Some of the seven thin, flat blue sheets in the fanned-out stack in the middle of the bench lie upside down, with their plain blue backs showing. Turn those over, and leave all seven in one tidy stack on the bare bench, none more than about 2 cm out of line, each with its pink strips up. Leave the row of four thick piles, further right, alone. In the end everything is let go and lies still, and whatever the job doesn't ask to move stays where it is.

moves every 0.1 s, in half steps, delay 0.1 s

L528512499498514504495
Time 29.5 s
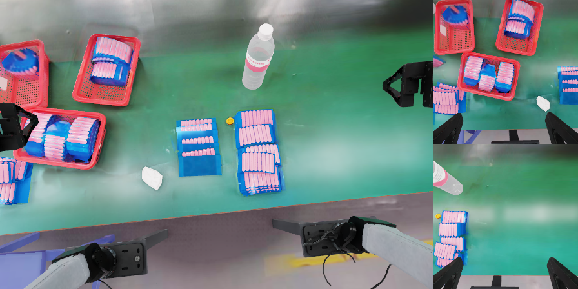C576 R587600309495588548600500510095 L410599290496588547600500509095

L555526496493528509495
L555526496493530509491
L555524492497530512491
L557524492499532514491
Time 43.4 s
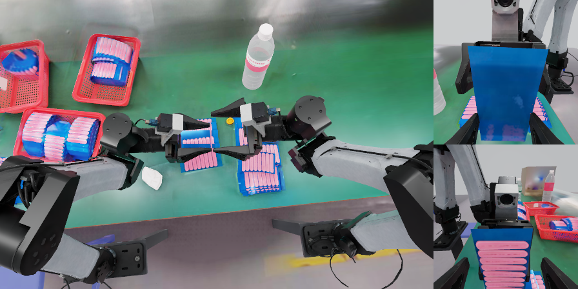C576 R496628294400500493493501600081 L496637294600502506506497400058

R486504497 L498494498
R492504497498502498495 L498494498
R496504498498502498495 L498494498
R498504498498500498491 L498494500
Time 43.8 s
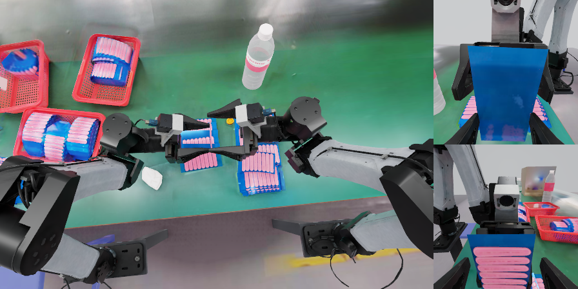C576 R494628294400500494494501600078 L496637294600502506506497400058

R498504496498500498491 L498494500
R498502496500500498491 L498494500
R498502496500498498491 L498496500
R498502496500498498491 L498496500
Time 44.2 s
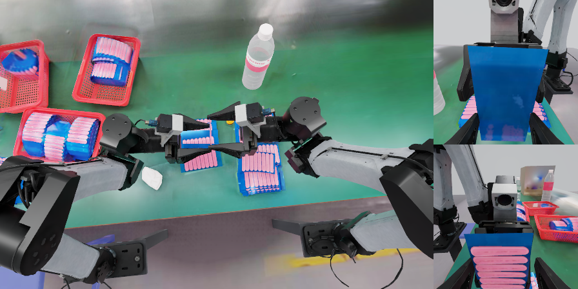C576 R494629294400500494494502600063 L496637294600501506506497400058

R500502498500500498491 L500494500
R500502500500500498491 L500494498
R500502500500502498491 L500494498
R500502500500502498495 L500494498
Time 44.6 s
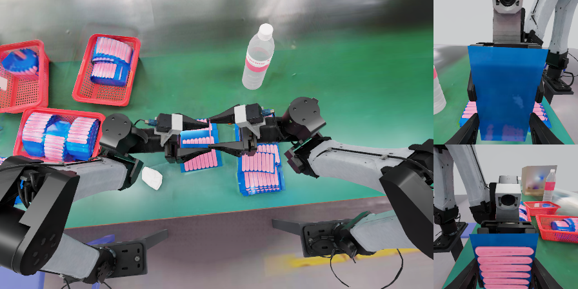C576 R494629294400500493493502600057 L496637294600501506506497400058

R500502500500502498495 L500494498
R500502500500502498495 L500494498
R500502500500502498506 L500494498
L500494498
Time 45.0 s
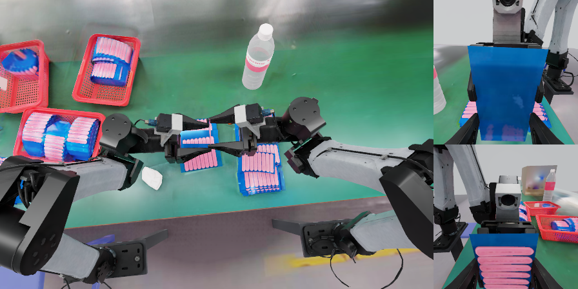C576 R494629294400500493493502600057 L496637294600501506506497400058

L500494498
L500494498
L500496500
R502504502
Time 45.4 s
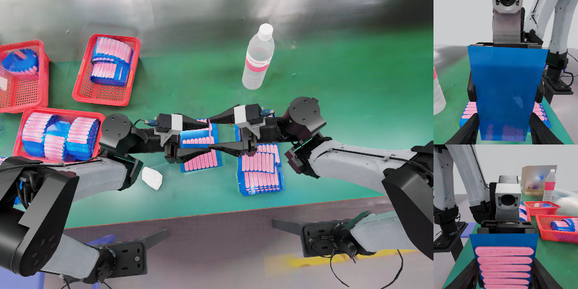C576 R494628293400501493493502600057 L496637294600501506506497400058

R502504502
R502504502
R502504502
R502504502
R502504502
R502504502
R502504502
R502504502
R502504502
R502504502
R500504502
R502504502
hold
R502504502
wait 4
L500498500502500500515
L500498500502500500515
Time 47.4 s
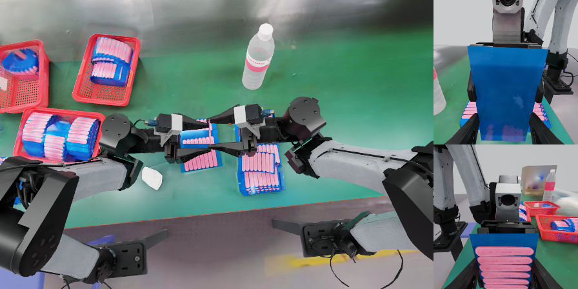C576 R494629294400501494494501600057 L496637294600501506506497400062

R502502498 L494500499500500500510
R505496492500494502500 L488508503
R513498489501494486500 L465510504496488502500
R522500484503492470500 L445510506494478501500
